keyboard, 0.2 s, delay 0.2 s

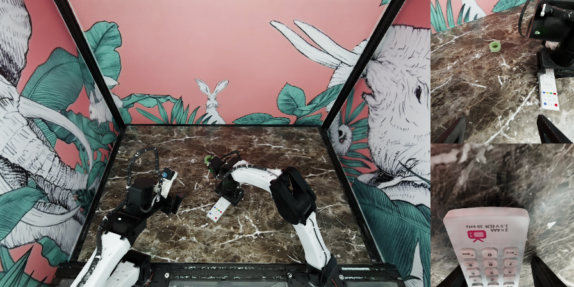R 59 889 412, 1 100 -2, 78 -2 -63, 63. L -151 722 368, 41 59 70, 86 0 -50, 76. Camera 903, 0 77 63, 100 0 0

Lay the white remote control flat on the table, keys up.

R> d1 r22 s1
